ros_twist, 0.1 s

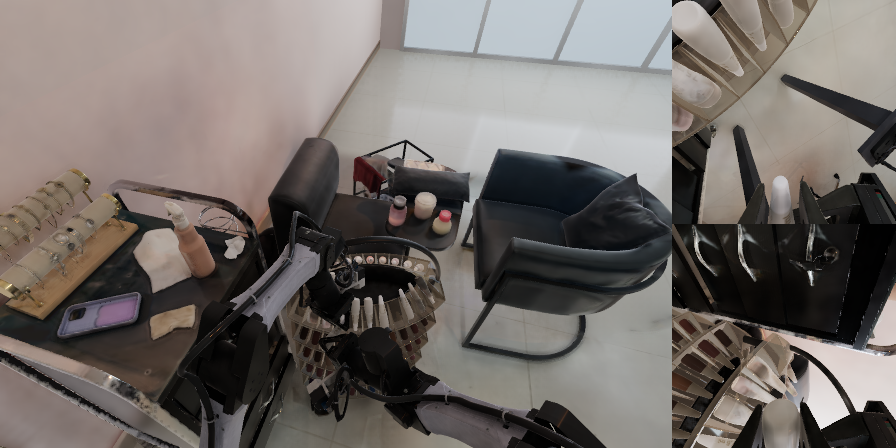R 269 19 389, 59 68 -44, 26 36 90, 22. L 317 -17 396, -24 -33 -91, -61 -68 40, 21. Camera -58 2 1111, 70 -2 -71, -5 -100 -2

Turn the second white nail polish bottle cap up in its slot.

right_twist: {linear: {x: 0.002, y: -0.003, z: 0.002}, angular: {x: 0.00, y: -0.02, z: -0.02}}
right_gripper: {position: 0.016}
left_twist: {linear: {x: 0.000, y: 0.000, z: 0.000}, angular: {x: 0.02, y: 0.03, z: 0.00}}
left_gripper: {position: 0.006}
